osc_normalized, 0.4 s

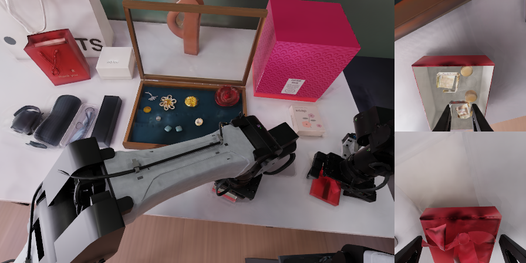R 200 -371 17, 0 0 -100, -51 -86 0, 94. L 199 -106 28, 1 -2 -100, -51 -86 1, 26. Camera 55 -1 553, 51 -5 -86, -5 -100 3

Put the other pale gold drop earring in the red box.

[0.000, 0.000, 0.000, 0.000, 0.000, 0.005, -1.00, 0.001, -0.001, 0.003, 0.001, 0.000, -0.003, 0.54]
